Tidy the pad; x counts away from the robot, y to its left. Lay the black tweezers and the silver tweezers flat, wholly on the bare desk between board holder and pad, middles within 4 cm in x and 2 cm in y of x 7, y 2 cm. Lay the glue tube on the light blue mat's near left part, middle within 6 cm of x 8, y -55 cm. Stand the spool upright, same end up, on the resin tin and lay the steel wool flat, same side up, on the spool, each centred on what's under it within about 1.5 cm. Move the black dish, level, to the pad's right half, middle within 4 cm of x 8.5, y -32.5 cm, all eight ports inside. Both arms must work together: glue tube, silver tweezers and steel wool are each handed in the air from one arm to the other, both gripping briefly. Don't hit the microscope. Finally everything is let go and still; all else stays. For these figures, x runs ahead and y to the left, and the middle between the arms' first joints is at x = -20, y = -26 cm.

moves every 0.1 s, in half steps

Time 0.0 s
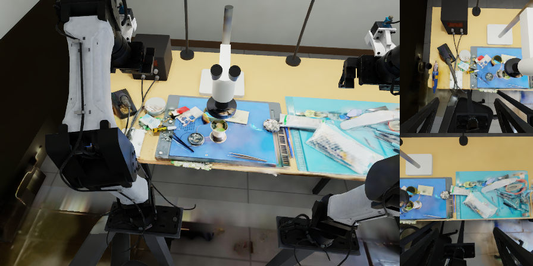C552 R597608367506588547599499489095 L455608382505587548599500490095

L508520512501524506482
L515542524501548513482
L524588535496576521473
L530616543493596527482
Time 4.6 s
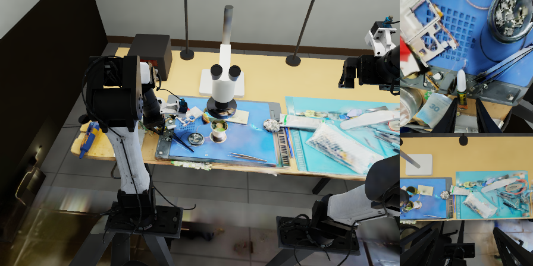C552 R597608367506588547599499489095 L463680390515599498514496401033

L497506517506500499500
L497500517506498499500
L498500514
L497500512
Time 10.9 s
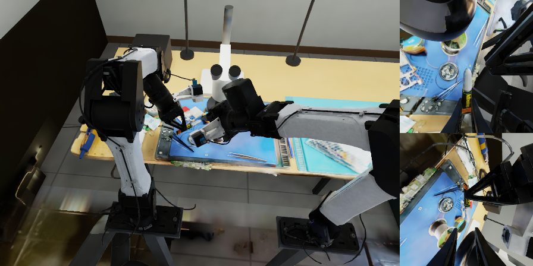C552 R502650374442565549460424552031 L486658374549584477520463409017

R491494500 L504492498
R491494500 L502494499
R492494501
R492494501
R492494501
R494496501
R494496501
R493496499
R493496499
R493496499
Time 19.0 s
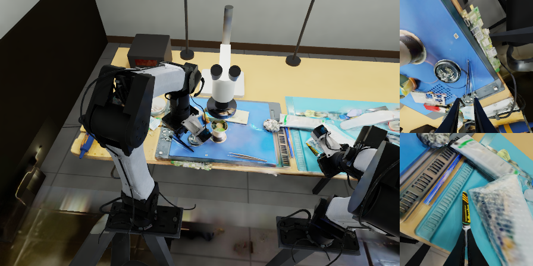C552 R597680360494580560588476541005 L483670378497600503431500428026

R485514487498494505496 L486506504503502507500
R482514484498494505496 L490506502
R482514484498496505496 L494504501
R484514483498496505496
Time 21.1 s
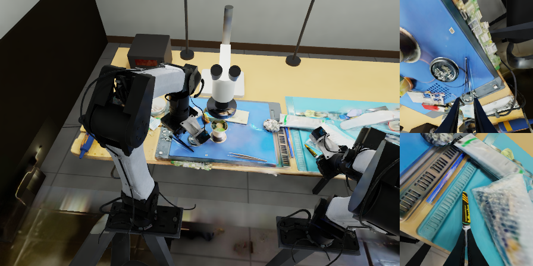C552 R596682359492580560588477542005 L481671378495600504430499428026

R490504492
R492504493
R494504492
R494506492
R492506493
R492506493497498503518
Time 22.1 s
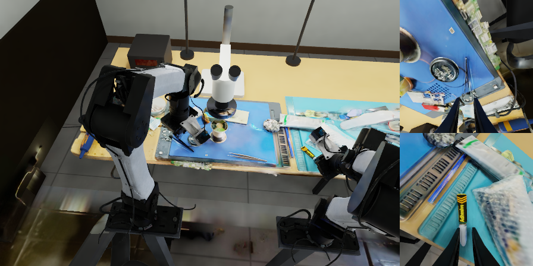C552 R596681359492579561587477543022 L481671378495600504430499428026

R495506494
R483492481493494508500 L504514505504500498500
R471478469488490512500 L507530510507500497500
R442452473493472519500 L507550506504500498500
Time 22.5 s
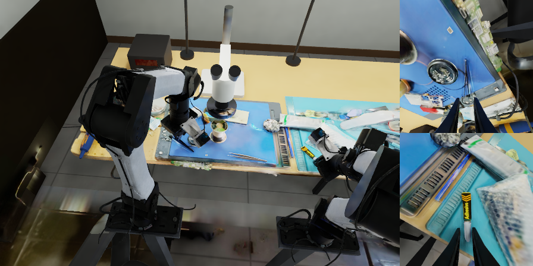C552 R594679357488580559587479545022 L481674378495600505430500428026

R417434482499454522500 L505560502
R370444495501426530506 L505550502500500500500
R333460498501404537506 L504536500
R310476497499394542500 L507516506
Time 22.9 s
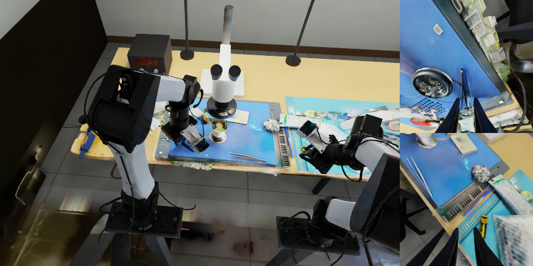C552 R576671359459576551566486574027 L481680377495600505430500428026

R314480496497396543500 L506510504
R354488493493420534500 L504508500
R395490495493442523500 L504508500
R444492492493470514500 L504508498
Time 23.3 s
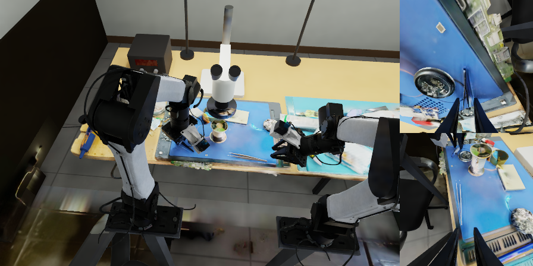C552 R555671360432569524531497595027 L481680378495600506430501429026

R472494491495484509500 L504508498
R489492490494494507500 L504508498
R491494491494496505500 L503508497
R491494491494498505500 L503508497
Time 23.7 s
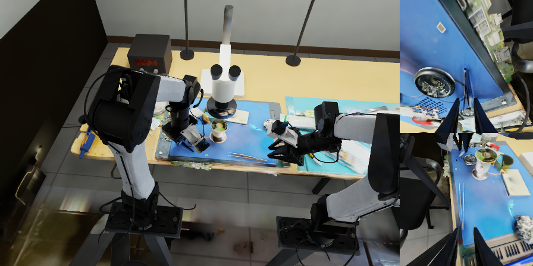C552 R553671360430568522527497596027 L481680378496600506430501429026

R491496491494498505500 L503508497
R493496490494498505500 L504508498
R493496490494498505500 L503508497
R493496490494498505500 L501506497
R493496490494498505500 L502506499
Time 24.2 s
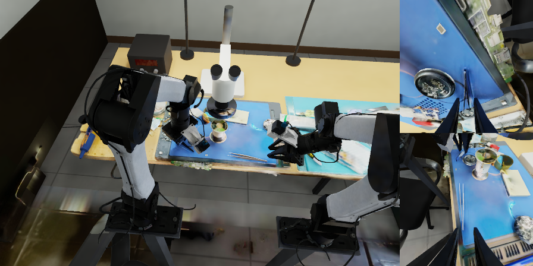C552 R553671359430568522527497596027 L482680378495600506430501429026

R493496490494498505500 L502506499
R494496492495498502500 L502506499
R496498495 L501506497
L502506499
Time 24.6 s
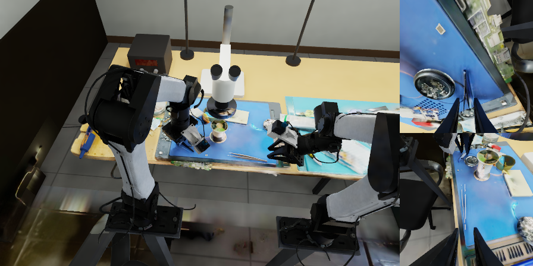C552 R552670359429567520527499596027 L482681378495600506430501429026

L500504500
hold
hold
hold
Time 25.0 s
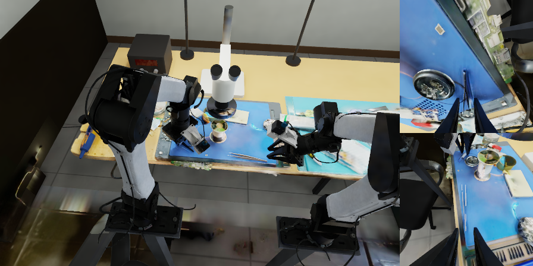C552 R552670358429567520526500596027 L482681378495600505430501429026

hold
hold
hold
hold
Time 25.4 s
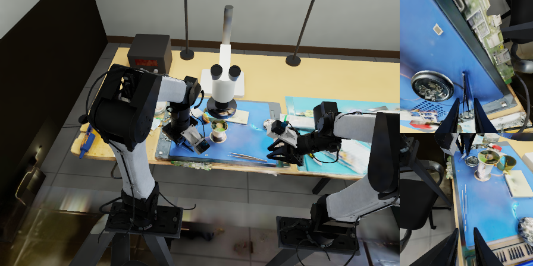C552 R552670358429567520526500596027 L482681377495600505430500429026

hold
hold
L501498502498500501474
L501498502498500501474
L501498502500500500491
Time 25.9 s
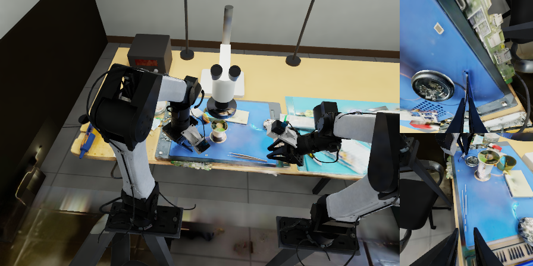C552 R552670358429567520526500596027 L482681378495600505430500429009

L502500499500500500492
L501500497500500500492
L502500499500500500492
R498514510504502500500 L498488495498496501492
R495528518508502499500 L496478491496492502492
R488550512506502499500 L487462490498470501492
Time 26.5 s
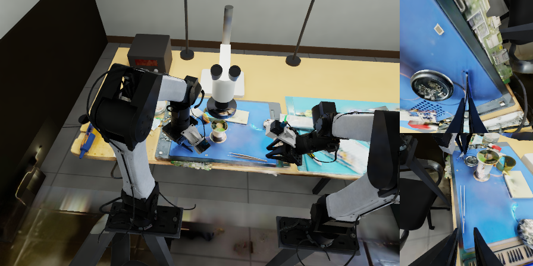C552 R551672360429567520526498597027 L481681377494600503432498427009

R484566503502502499500 L480448494501450502492
R488556497500502500500 L467440495507420501492
R494536501500502500500 L456438495512396501492
R499516507 L452442491516380502492
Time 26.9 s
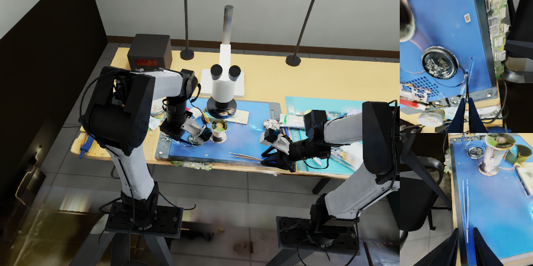C552 R549680359428567518525500597027 L478674377492600504462500407009

R500508504 L455444492518376501492
R500508500 L461452496521374502492
R501508497 L461458500522374501492
R502508495 L460470503523374503492
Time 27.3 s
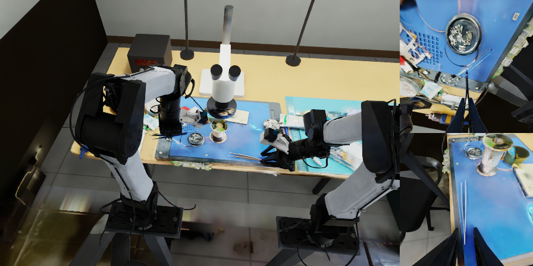C552 R549680360428567519525499597027 L472669375488599506520508402009

R502508495 L459478505524374505492
R502508495 L456494515527376506492
R502508495 L454508525528378505492
R501508493 L444534532524382505492
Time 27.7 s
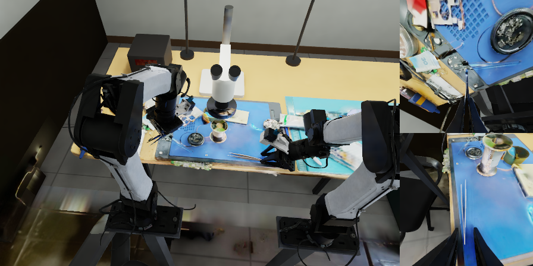C552 R549680360428567519525499597027 L467669376482598506570517431009

R501508493 L436558533520386504492
R502508495 L439562521510414507492
R502506495 L448552510503440507492
R502506495 L468528508502468505492
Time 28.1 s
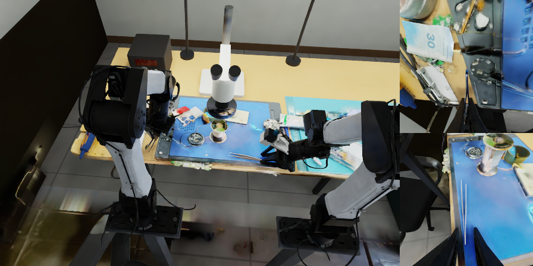C552 R549680359428567519525499597027 L459678379478598499592520466009

R502506495 L481512506503482503492
R502506495 L489502505505492502492
R502506495 L489500505503494503492
R501504497 L490500502503496503492
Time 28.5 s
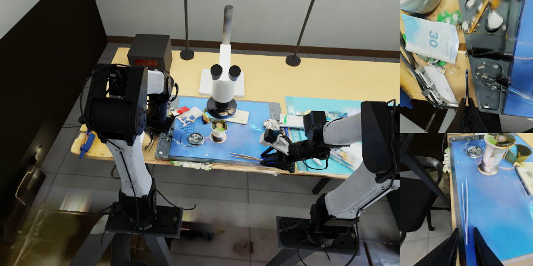C552 R549681359428567519525500597027 L458679379478598498593520470009

L490500502
L490500502
L490500502
L489500500
L489500500
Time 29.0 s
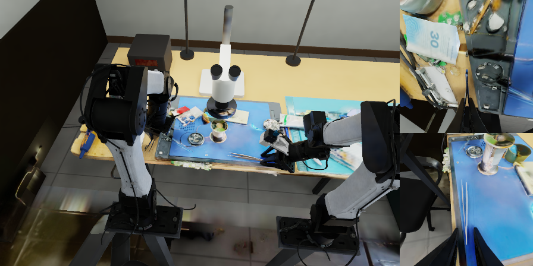C552 R549681359428567519526500597027 L458679380478598499593520470009

L489500500
L491500500
L491500500
L491500500
L491500500
L491500500
L493500499
L497500497
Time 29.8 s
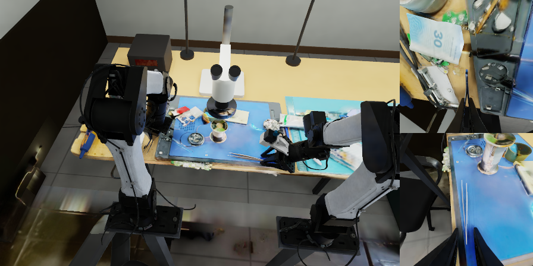C552 R549681359428567519526500597027 L457679380477597499593522471009

hold
hold
hold
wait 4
R500500500500500500473
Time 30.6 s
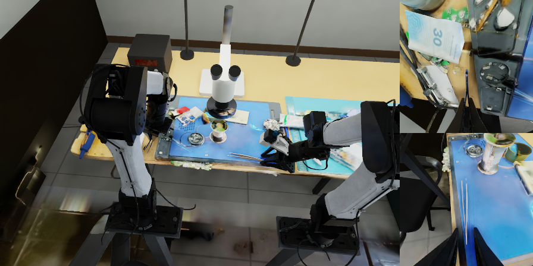C552 R549681359428567519526500597019 L457679379477597499593522471009

R500500500500500500473
R500500500500500500490
hold
hold
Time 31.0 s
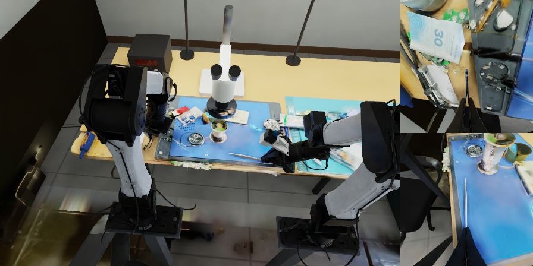C552 R549681359428567519526500597002 L457679379477597499593522471009

hold
R499490494498496501499 L495514504503498501492
R496480486497492499499 L489528509
R482456495504474500499 L487532506
R471434509514456502499 L486530504498496501492
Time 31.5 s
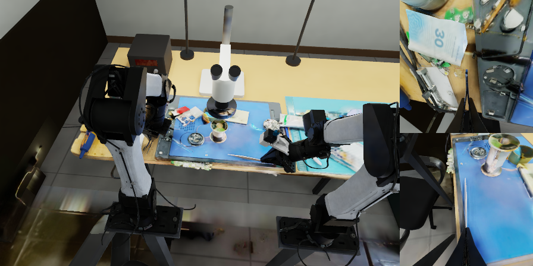C552 R548677358428568516520499598002 L456681380477597501594523473009

R452416544529432502499 L489524500
R438410558537414503499 L494518501
R439428560530426504499 L496514500
R449444553522446505499 L497514497
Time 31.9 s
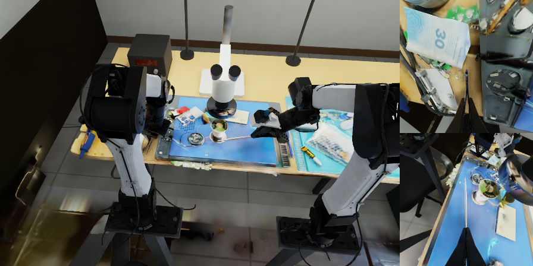C552 R539664373426567504485478596002 L455682380477597501594523474009

R473472519507470506499 L497512497
R486488498498484505499 L497514497
R493496485494492507499 L496514495
R492496488494494507499 L496514495
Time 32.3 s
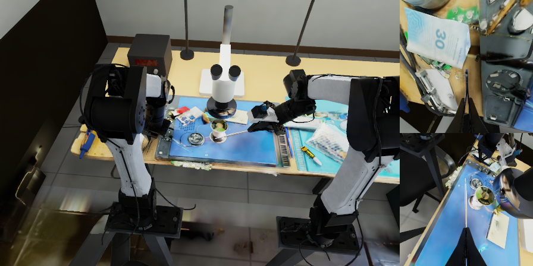C552 R538662375426568500477475594002 L455682380477597501594523474009

R492496493496496506499 L496514495
R492496493496496506499 L496512495
R493496494496496506499 L498512495
R493496494496496506499 L498510496
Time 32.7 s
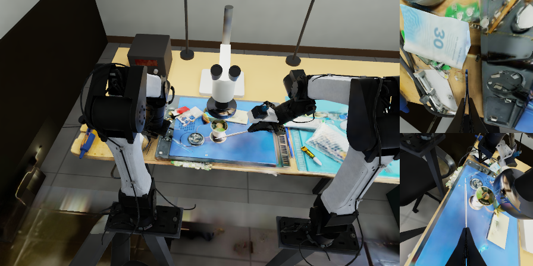C552 R538662374426568500477475594002 L455683380477597500594523474009

R493496494496496506499 L498508496
R493496494496496506499 L498508496
R493496494496496506499 L498508496
R494498496495498504499 L498508496
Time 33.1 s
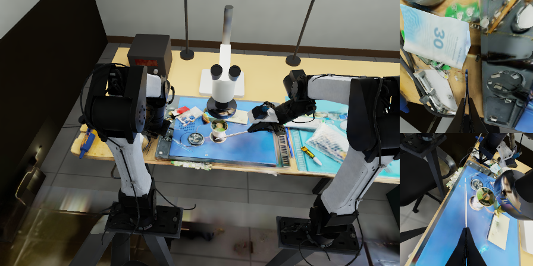C552 R538662374426567499476475594002 L455683380477597500594523474009

R494498496495498504499 L498508496
R495498498495498504499 L499506498
R495498498495498504499 L497504499
R495498498495498504499
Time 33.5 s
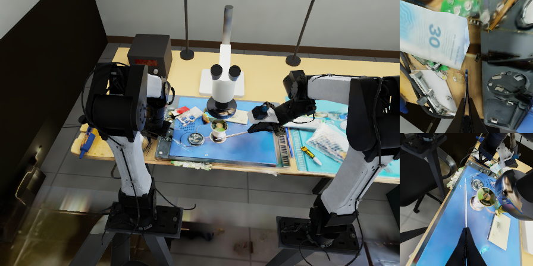C552 R537662374426567498476476594002 L455684380477597499594522474009

R496496500
R494496501
R494496501
R494496501
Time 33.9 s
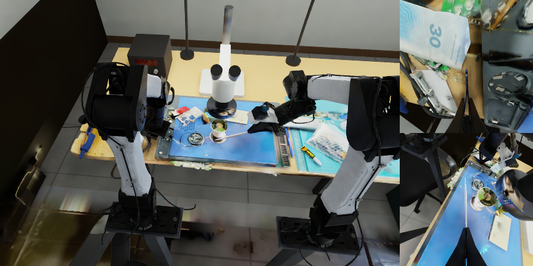C552 R537662373426567498476476594002 L455684380477597499594522474009

R495496502
R495496502
R495496502
R495494502
R495494502
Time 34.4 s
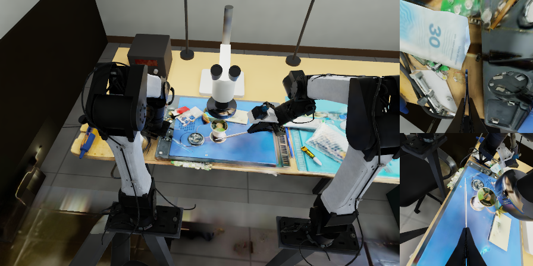C552 R537662374426567498476476594002 L455684380476597499594522473009

R496496500
R497496499
R497498499
R497498499 L501500502500500500514
R497498499 L501500502500500500507
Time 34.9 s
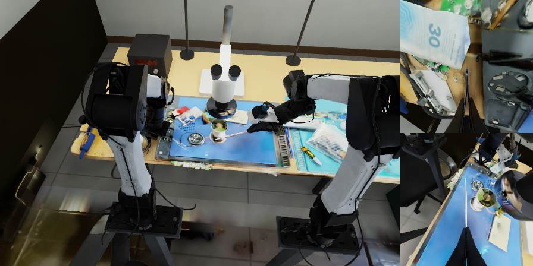C552 R537662374425567498476476594002 L455684380476597498594522473014

R497498499 L501500502502500499505
R496498500
R497498499
R497498499
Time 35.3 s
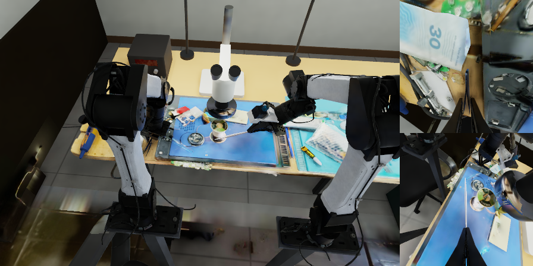C552 R537662374425567498476476594002 L455684380476597499594522473016

R497498499
R497498499 L504490494497500499500
R497498499 L505482491
L515468485496502495500
L526454484497504493500
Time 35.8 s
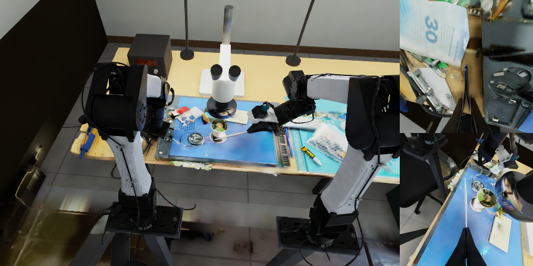C552 R537662373425566497476477594002 L454683378476597496594522473016

L558430487508524483500
L591412492519544474500
L625398486533566461507
L644398475539578454507
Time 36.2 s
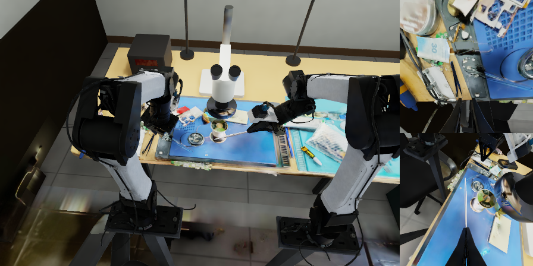C552 R537662373425566497476477594002 L466669378488598514588518455020

L655414464541588451508
L661424463545594449500
L665438468549596447500
L668442473552598446500
